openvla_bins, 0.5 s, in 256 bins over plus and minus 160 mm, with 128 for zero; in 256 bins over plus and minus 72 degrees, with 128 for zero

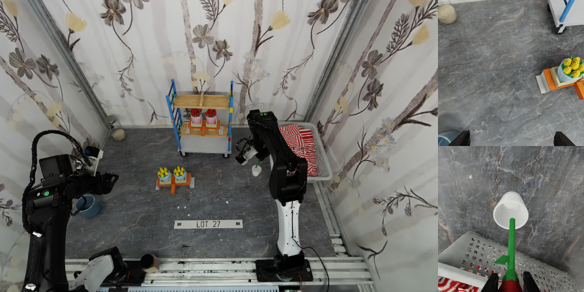R 189 51 936, 17 59 79, -47 -65 59, 18. L -406 110 738, 13 -9 99, 99 12 -12, 70. Camera 891, 0 -63 -77

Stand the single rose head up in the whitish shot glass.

128 147 149 129 128 128 12 128 128 128 128 128 128 189
